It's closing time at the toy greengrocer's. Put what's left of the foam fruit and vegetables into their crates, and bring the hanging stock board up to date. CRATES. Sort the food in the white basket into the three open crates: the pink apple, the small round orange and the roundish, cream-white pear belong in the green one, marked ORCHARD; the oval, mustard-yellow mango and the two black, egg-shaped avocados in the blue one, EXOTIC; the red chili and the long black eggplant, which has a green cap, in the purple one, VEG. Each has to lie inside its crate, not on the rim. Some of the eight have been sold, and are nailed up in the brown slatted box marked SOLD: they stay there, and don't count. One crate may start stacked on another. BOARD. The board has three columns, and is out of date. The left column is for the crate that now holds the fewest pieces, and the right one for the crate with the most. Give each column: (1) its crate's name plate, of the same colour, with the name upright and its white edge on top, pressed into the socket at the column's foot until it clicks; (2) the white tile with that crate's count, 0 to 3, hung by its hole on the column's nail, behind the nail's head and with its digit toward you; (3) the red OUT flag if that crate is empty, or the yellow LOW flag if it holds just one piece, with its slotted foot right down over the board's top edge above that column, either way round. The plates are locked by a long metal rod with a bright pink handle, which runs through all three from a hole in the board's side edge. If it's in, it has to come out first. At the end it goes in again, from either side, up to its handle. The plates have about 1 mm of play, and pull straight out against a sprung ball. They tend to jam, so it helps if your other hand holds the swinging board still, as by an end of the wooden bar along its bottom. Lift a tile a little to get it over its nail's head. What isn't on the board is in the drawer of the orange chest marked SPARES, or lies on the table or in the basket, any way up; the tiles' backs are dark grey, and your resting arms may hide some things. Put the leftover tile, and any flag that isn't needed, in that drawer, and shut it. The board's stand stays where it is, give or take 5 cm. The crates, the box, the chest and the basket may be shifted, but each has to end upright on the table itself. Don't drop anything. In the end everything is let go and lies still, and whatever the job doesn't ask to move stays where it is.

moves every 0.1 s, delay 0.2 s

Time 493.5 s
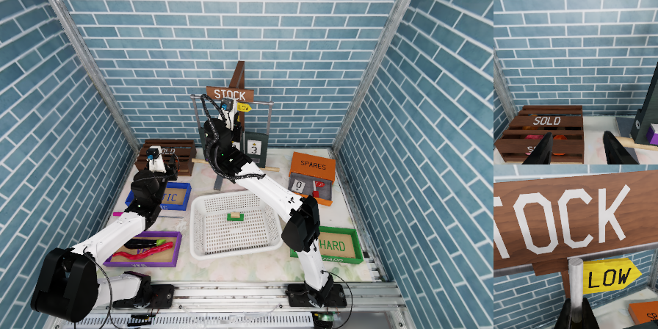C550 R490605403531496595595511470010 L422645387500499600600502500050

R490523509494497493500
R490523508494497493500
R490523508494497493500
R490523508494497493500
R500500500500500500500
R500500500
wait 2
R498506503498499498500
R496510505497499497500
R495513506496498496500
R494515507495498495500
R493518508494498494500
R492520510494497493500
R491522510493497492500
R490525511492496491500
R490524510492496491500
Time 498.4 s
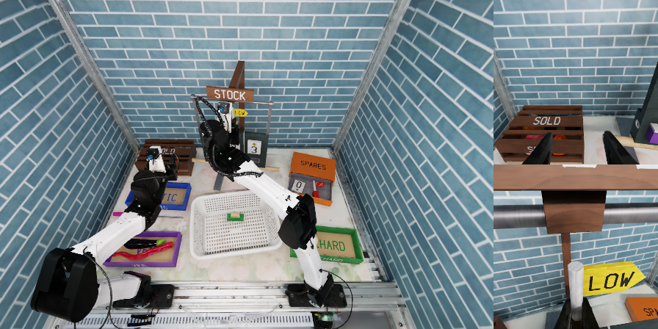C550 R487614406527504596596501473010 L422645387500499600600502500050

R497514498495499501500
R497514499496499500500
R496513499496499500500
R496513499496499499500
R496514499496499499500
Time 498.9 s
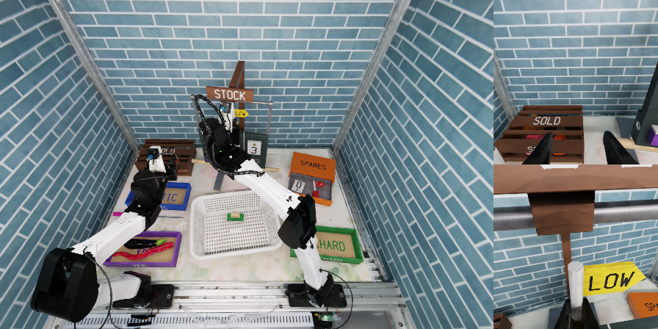C550 R488614406527507596596504473010 L422645387500499600600502500050

R496513500497499499500
R496513500497499498500
R496513500496499498500
R497513500496499497500
R497512500496499497500
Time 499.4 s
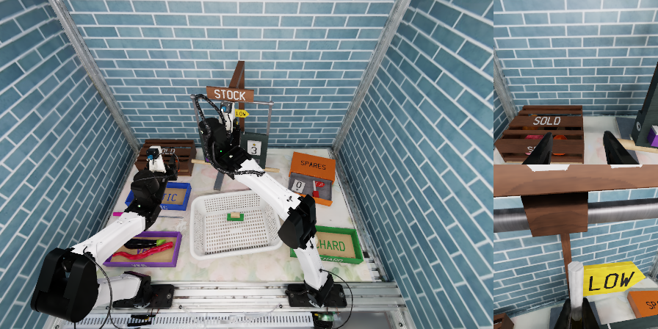C550 R488614406527508596596506473010 L422645387500499600600502500050

R497512500497499496500
R497512500497499496500
R497512500497499496500
R497512500496499496500
R497512500496499496500
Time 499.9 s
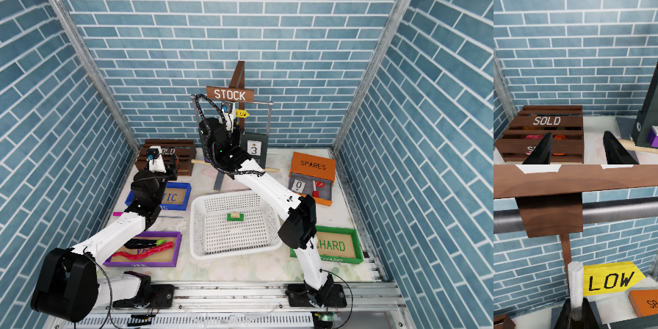C550 R488614405527508596596507473010 L422645387500499600600502500050

R496512500496499496500
R496511500497499496500
R496511500497499496500
R496511500497499496500
R496507500496499496500
R496503500496499496500
R497499501496499496500
R499496503497499497500
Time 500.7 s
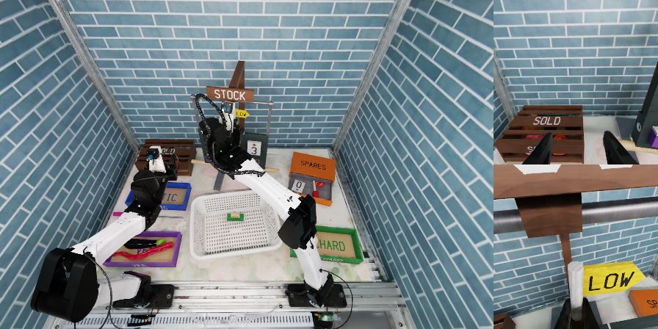C550 R488614405526509596596506473010 L422645387500499600600502500050

R500496503
R501496502
R501496502
R501496503
R501496503
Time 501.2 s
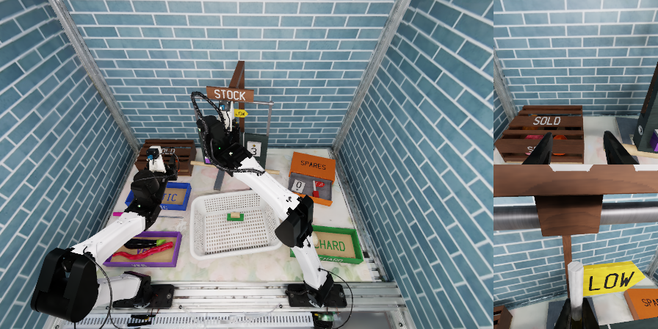C550 R487614405526512596597502474010 L422645387500499600600502500050

R501495503
R501496502
R501496502
R501496502
R501496502
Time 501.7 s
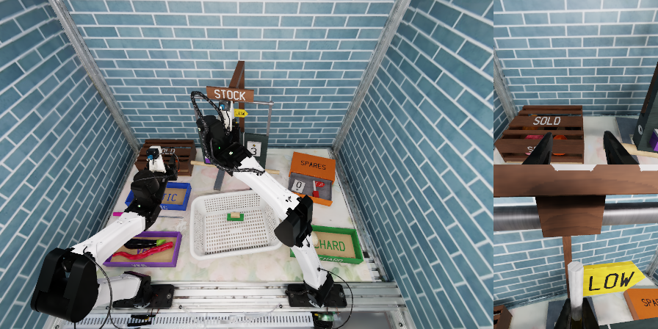C550 R487614405526512596597501474010 L422645387500499600600502500050

R501496501
R501496501
R501496500
R501496500
R501496500
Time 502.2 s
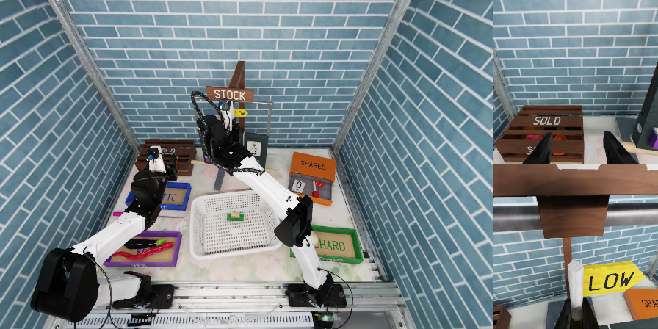C550 R487614406526512596597501474010 L422645387500499600600502500050

R501496500
R501496500
R501496499
R501496499
R500496499
R501497499
R501496499
R499493497503501501500
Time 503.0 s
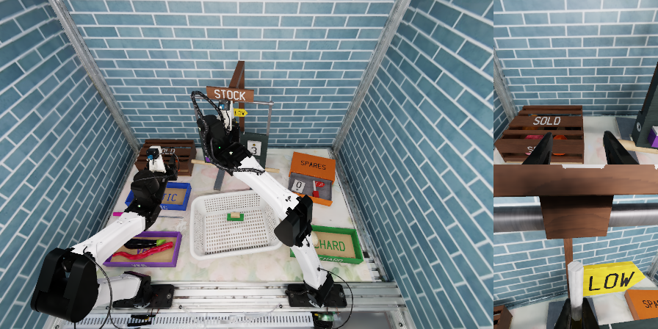C550 R487614406525512596597501475010 L422645387500499600600502500050

R497489494506501501500
R498490494506501501500
R500490494505501501500
R501490493
R501490492
R501490492
R501490492
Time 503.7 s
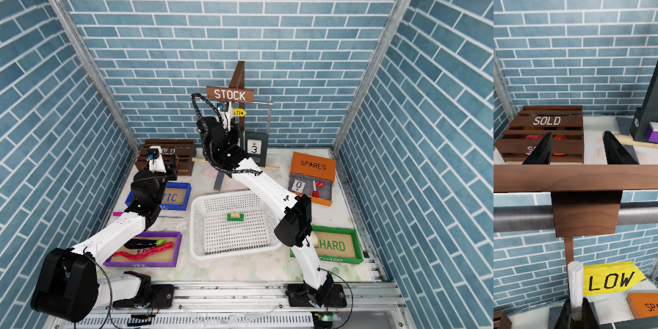C550 R486614407526508596596502473010 L422645387500499600600502500050

R502491492
R503491494
R504491496
R506490498
R507490498502501502500
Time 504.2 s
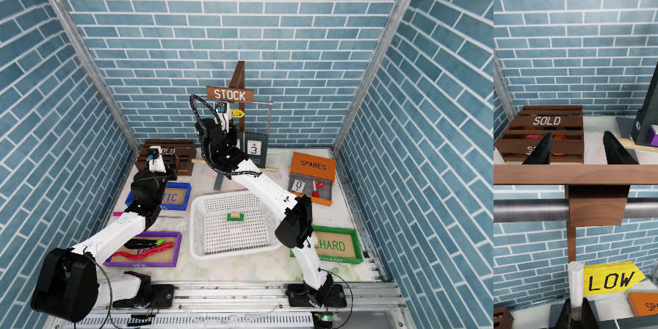C550 R484614405524508597597501475010 L422645387500499600600502500050

R507491499
R505494500
R503499501
R500503502
R499503502
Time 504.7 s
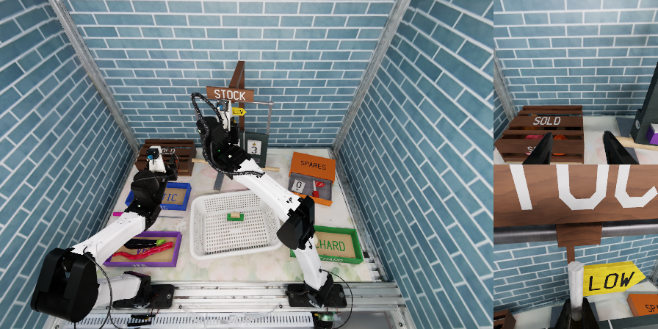C550 R486611404524507597597503476010 L422645387500499600600502500050

R499502502
R499502502
R499502502
R499502501
R500502501
R500502501
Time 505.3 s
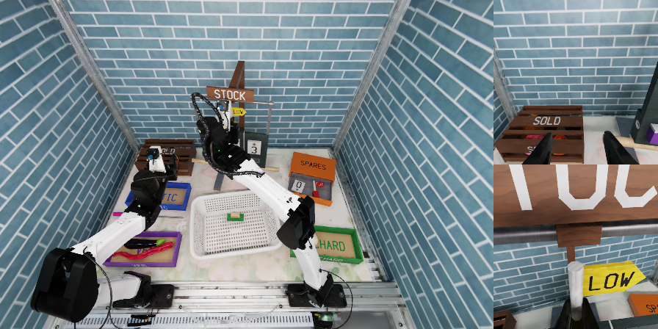C550 R486611404524507597597503476010 L422645387500499600600502500050

R499503501
R501505503
R502507504
R503509505499501499500
R503508505
R503504503
R502504502
R501504502
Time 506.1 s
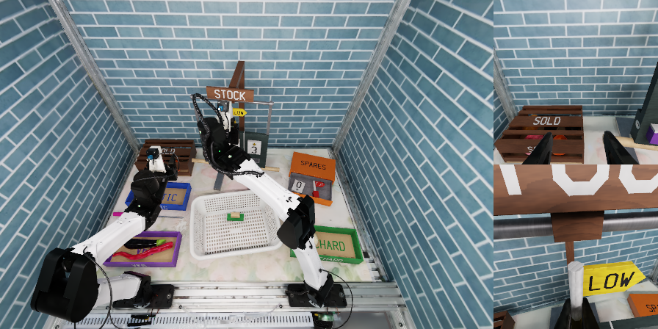C550 R486612405525507597597503475010 L422645387500499600600502500050

R500504501
R501503501
R501503501
R501502501
hold
hold
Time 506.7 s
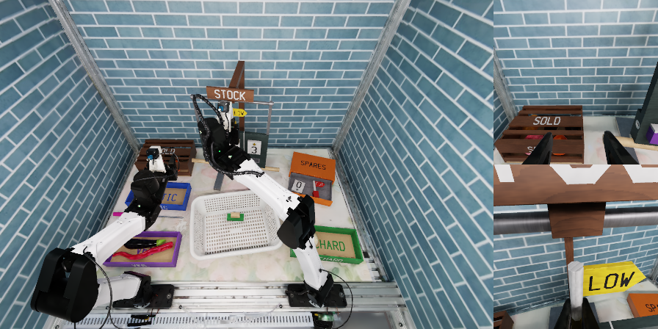C550 R486613405525507596597503475010 L422645387500499600600502500050

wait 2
R499502500
R499505500
R499507499
R500506499
R500504497
R500499495502499503500
